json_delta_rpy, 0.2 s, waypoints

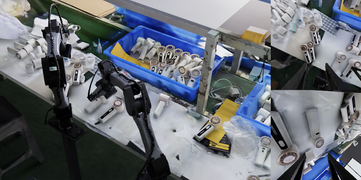R 236 238 110, 19 50 -85, 8 85 52, 57. L 215 480 252, 44 21 -87, 42 -91 0, 47. Camera -778 -762 1313, 61 47 -64, 61 -79 0

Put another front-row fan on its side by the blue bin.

{"right": {"position": {"x": -9.5, "y": 9.7, "z": -14.6}, "rotation": {"roll": -2.6, "pitch": 0.2, "yaw": 5.1}, "grip": 0.62}, "left": {"rotation": {"roll": -0.1, "pitch": -0.1, "yaw": 0.0}, "grip": 0.49}}
